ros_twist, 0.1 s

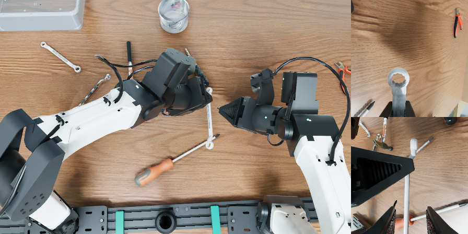R 242 -145 149, 39 66 -64, 2 -70 -71, 29. L 289 -101 119, 22 -69 -68, 4 -70 72, 10. Camera -19 -32 841, 34 1 -94, -1 -100 -2

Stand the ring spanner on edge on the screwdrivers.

right_twist: {linear: {x: 0.000, y: 0.000, z: 0.000}, angular: {x: 0.00, y: 0.00, z: 0.00}}
right_gripper: {position: 0.029}
left_twist: {linear: {x: -0.005, y: 0.001, z: 0.002}, angular: {x: -0.01, y: 0.00, z: -0.04}}
left_gripper: {position: 0.000}
